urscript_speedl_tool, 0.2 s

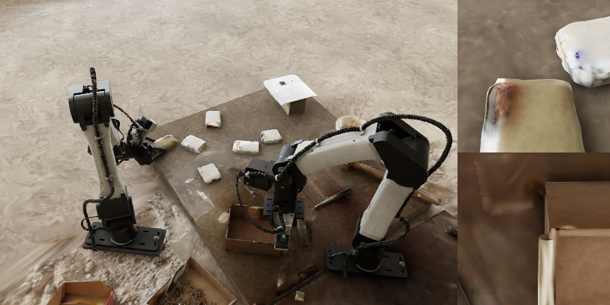R 144 876 627, 3 100 -1, -99 3 12, 22. L -235 906 976, 72 40 57, 62 -2 -78, 52. Camera 919, 0 69 72, 100 0 0

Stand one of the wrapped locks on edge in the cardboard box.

speedl(in_tool([-0.094, -0.030, -0.097, -0.06, 0.17, 0.72]), a=5) # right
rq_move(191) # right
speedl(in_tool([0.172, 0.033, -0.073, 0.22, -0.11, 0.13]), a=5) # left
rq_move(174) # left
